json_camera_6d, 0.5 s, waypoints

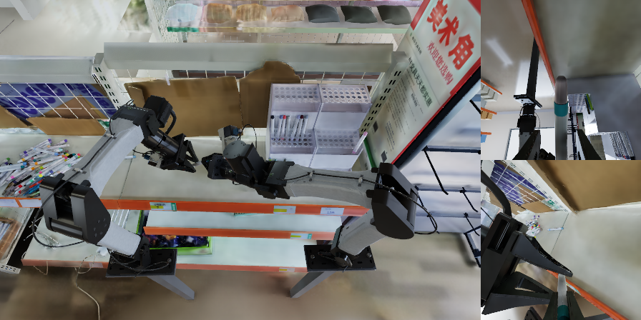R -100 3 780, -74 -21 64, 65 5 76, 9. L -142 15 808, 58 48 66, 12 -85 51, 34. Camera 888, -1 -54 -84
{"right": {"position": [-0.100, 0.003, 0.780], "rotation": [0.192, -0.976, -0.103, 0.647, 0.047, 0.761], "gripper": 0.009}, "left": {"position": [-0.142, 0.015, 0.808], "rotation": [-0.806, 0.219, 0.550, 0.118, -0.851, 0.512], "gripper": 0.034}}

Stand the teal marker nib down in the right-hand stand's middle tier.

{"right": {"position": [-0.049, -0.003, 0.769], "rotation": [0.163, -0.983, -0.080, 0.737, 0.067, 0.673], "gripper": 0.000}, "left": {"position": [-0.188, 0.001, 0.809], "rotation": [-0.833, 0.218, 0.509, 0.084, -0.859, 0.505], "gripper": 0.035}}
